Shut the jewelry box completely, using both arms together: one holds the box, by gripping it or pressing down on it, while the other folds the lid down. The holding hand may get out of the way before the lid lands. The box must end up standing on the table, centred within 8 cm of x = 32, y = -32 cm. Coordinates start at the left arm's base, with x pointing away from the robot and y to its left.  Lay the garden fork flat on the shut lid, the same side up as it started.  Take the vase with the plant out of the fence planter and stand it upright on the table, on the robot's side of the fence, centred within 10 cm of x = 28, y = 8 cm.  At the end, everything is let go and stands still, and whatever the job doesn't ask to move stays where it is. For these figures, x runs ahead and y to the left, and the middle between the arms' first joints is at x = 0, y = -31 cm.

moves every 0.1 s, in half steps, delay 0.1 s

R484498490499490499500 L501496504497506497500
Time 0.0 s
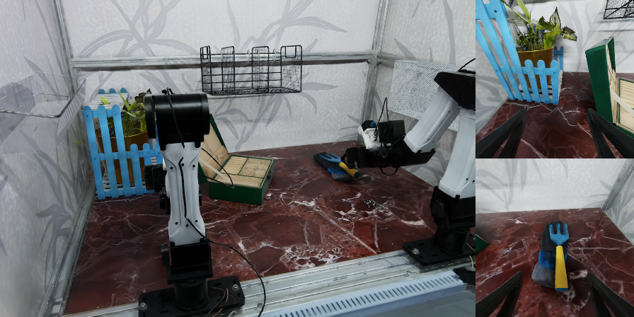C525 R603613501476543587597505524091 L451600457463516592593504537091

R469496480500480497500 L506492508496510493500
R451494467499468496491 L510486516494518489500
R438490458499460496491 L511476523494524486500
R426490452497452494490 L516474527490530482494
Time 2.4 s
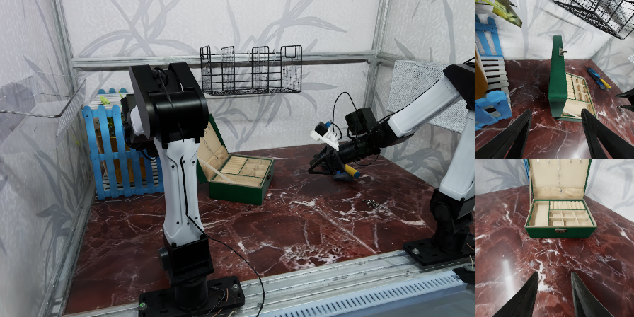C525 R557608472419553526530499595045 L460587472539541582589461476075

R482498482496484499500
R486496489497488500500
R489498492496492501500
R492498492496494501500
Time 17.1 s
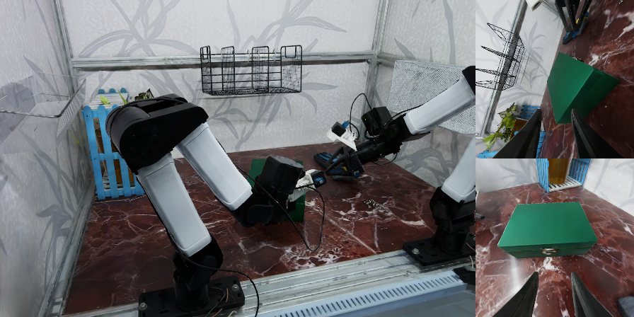C525 R568606466418553519523501597045 L527599432519523596537589472046

L503498500
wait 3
R508500511497508497500 L494496503497498500500
R518498524493518493500 L486492506494494500500
R530496538489528489500 L475488508490488501500
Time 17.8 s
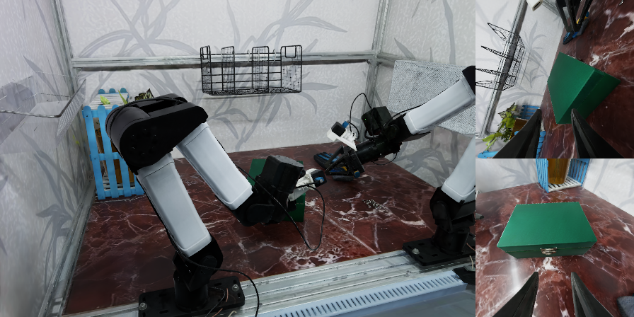C525 R568606466418554519523501597045 L527599432518523596537589472046

R540498545486536486500 L467486510489486503500
R547504550482542482500 L459492510484482507500
R549508550479546482500 L453500510482480510500
R552510550477548480500 L448502510477478511500
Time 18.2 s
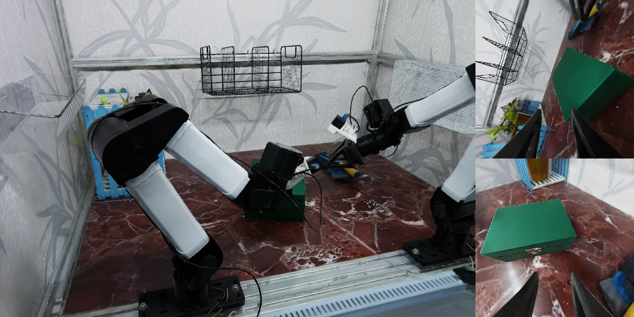C525 R572603474425559531540503592045 L523593435511525596541587472046

R555514552475548480500 L442500510477476511500
R559522554473550479500 L436498510476474513500
R562530557472550480500 L435498508473474513500
R568538557470550479500 L429496511473472513500
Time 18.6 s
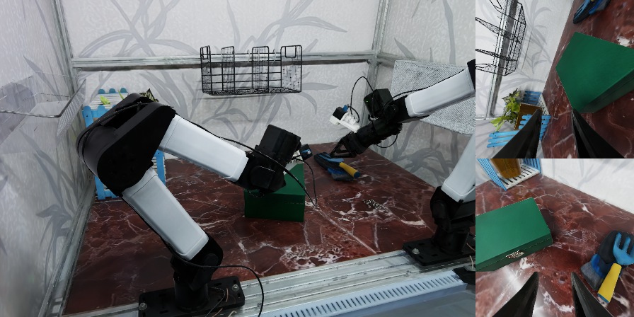C525 R579601484438566542560505580045 L516590439499534594542586470046

R571540559470550479500 L425494513470472513500
R568538559473548479505 L419498518470472513500
R565538557475546480505 L418504523469474511500
R552538538479536484500 L436514516472482511500
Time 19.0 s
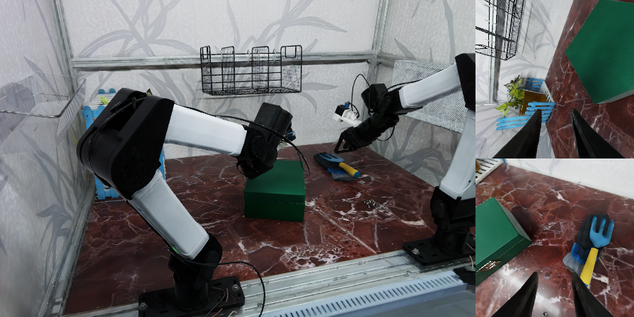C525 R588602495455575548577506563048 L504584444482542589545584469046

R551538534480532486500 L441518517473484510500
R549536533480532486500 L441514523473486510500
R549532538480532486500 L432508531475484508500
R547536538482532484505 L428502535475484508493
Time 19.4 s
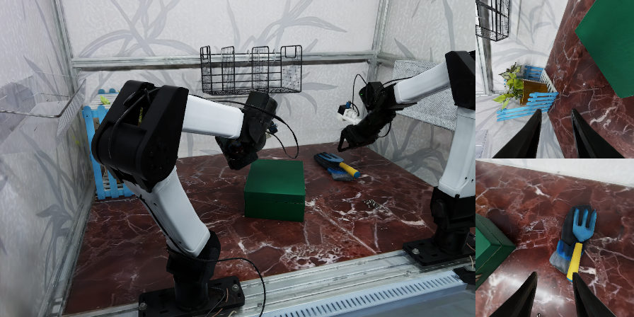C525 R594604502467581549587505550049 L493584449470550581547582467046

R544540533482530484505 L434502535475486508493
R542546531480530486500 L435504537475488508500
R535542518483522489500 L458510523479494507500
R527548516486520492500 L456512521479494507500
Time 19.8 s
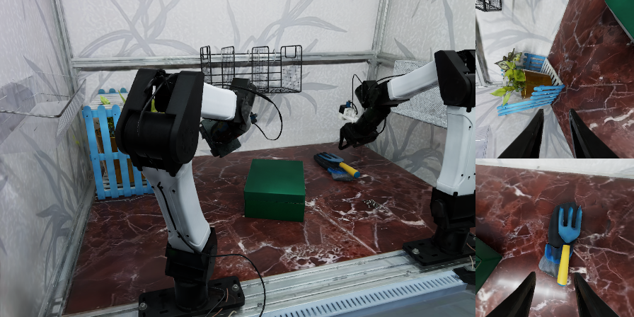C525 R598606509477584549593503537054 L480581457459556572550580466039

R520556514486518492500 L449508525477492508500
R516564521486518492500 L438502537476486507500
R513556516489514492500 L450504524479490507500
R510540507493508493500 L453508521479492507495
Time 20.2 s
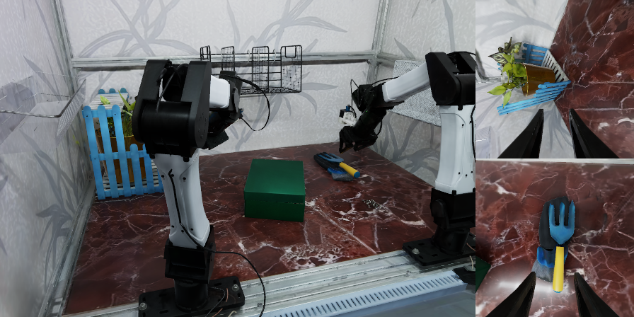C525 R600610512483587547595502530054 L472580462453559566551579465039

R507522501496504496500 L449510523476490507495
R506518503 L438506534475486506500
R504518501 L450510521479490504500
R504518501 L452512517477490506500
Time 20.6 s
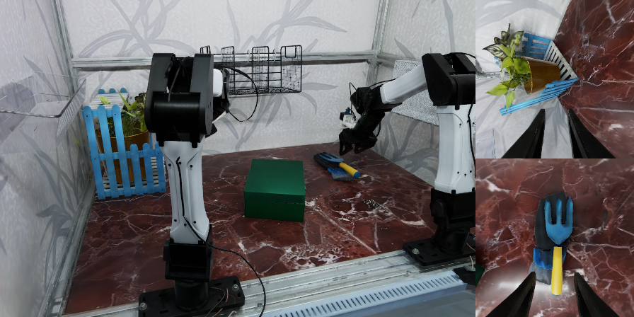C525 R601613512486588545596501527054 L462578470446562557553577465035

R503518500 L449510520475488506500
R503514500 L438506534473484507500
R500508500 L426510534473482507495
L425514527470482507495
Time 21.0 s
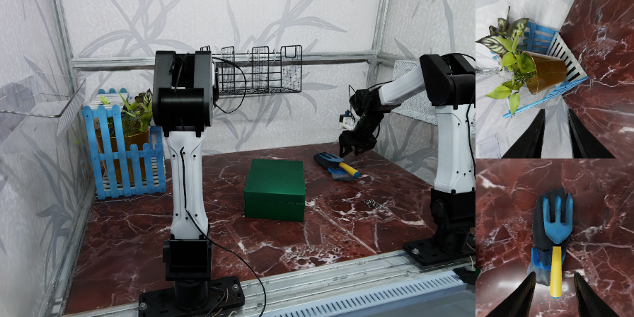C525 R602615512487589544596501527054 L453577477441565548555576465034

L439514516472486506500
L446518514475490506500
L452526511476494507500
L466526506477496506500
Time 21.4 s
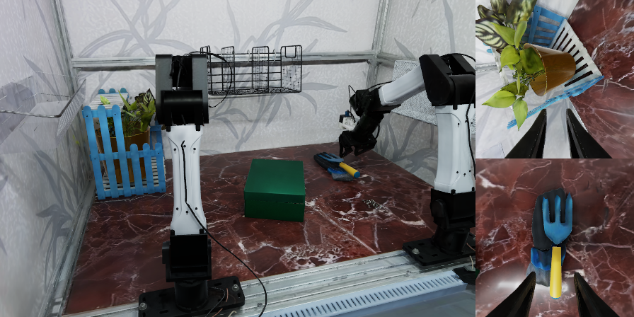C525 R602615513487589544596501527054 L443576484437567539557574466031

L467530507482498504500
L473530507484500504500
L475528508486500503500
L482524507489502503500
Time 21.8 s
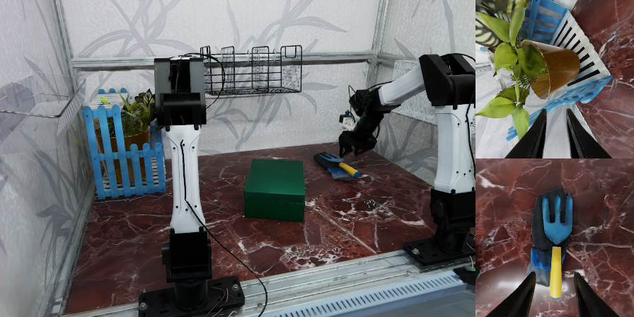C525 R602615513487589544596501527054 L438578487435567536557574464031

L486524508489502503500
L489524506490502501500
L487524510490502501500
L486524511492502500500
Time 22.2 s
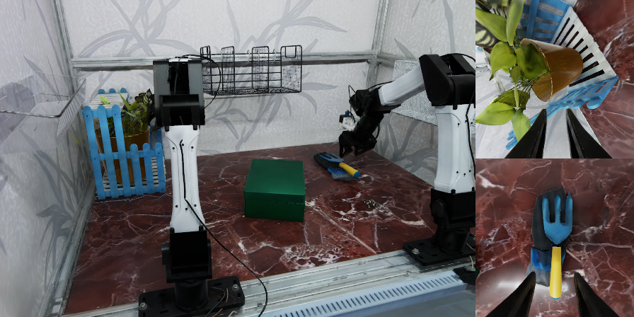C525 R602615513487589544596501527054 L435579488435567534557574463031

L487524513492502500500
L489524511492504500500
L493522510492504500500
L497522506492504500500
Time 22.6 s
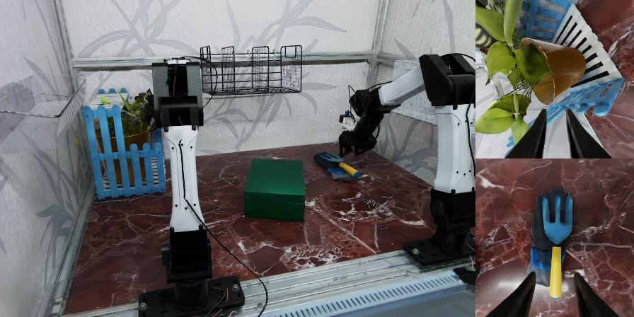C525 R602615513487589544596501527054 L432580490434567534556574463031

L501518504494504500500
L503518503493504499500
L501518501493502499500
L503518500493502499500
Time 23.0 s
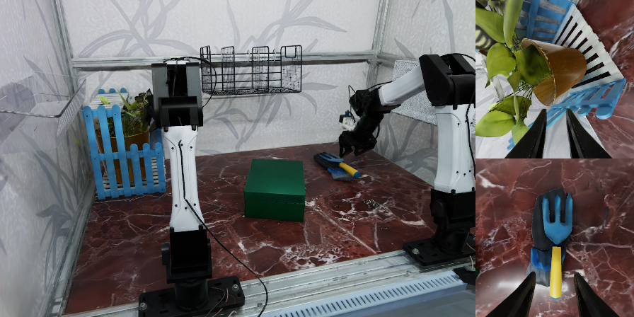C525 R602615513487589544596501527054 L432580491434567534556574463031

L501518499493502499500
L503514497494502500500
L501510496
L501508496
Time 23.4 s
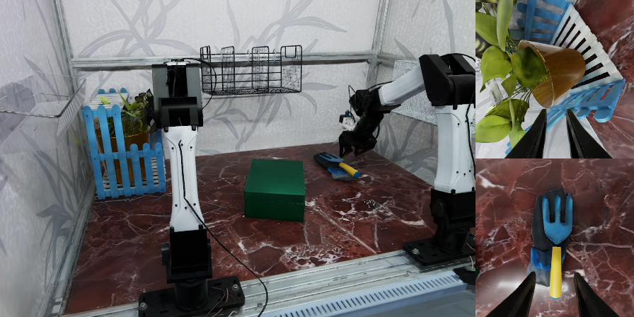C525 R602615513487589544596501527054 L432582491435568534556573461031

L501508496
L501508496
L501508496
L501506496
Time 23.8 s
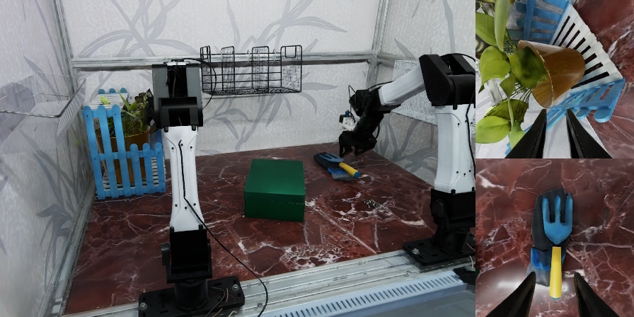C525 R602615513487589544596501527054 L432582491435568533556573460031

hold
hold
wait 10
R503522506500504500500
R504540507
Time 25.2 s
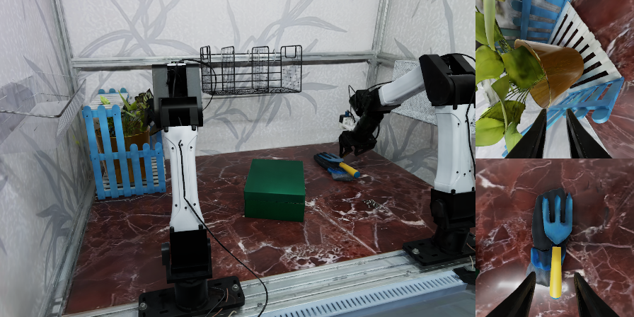C525 R602615513487589544596501527054 L432583491435569533556572460031

R506550508
R504552507499504499493
R503546506499504499493
R503538506
